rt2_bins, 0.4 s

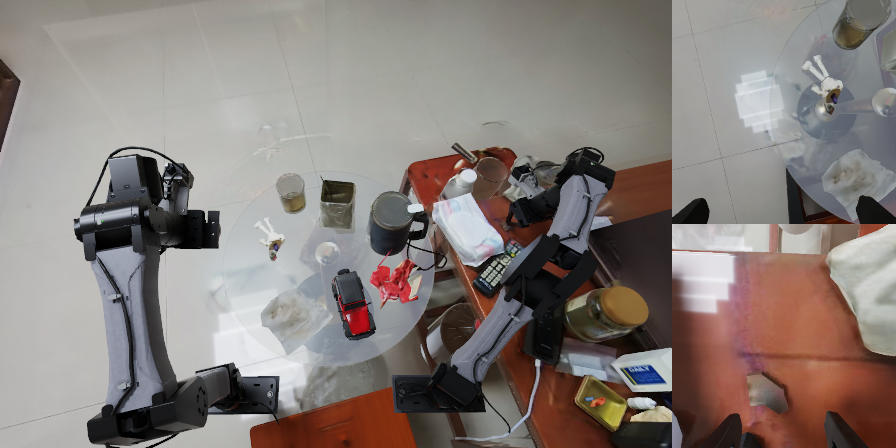R 407 -484 120, 19 7 -98, 28 -96 -2, 54. L 276 283 299, 44 -1 -90, 0 -100 1, 92. Camera -41 16 898, 48 -2 -87, -1 -100 2

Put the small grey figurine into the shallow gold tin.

0 128 128 128 128 128 128 106 128 128 128 128 128 128 0
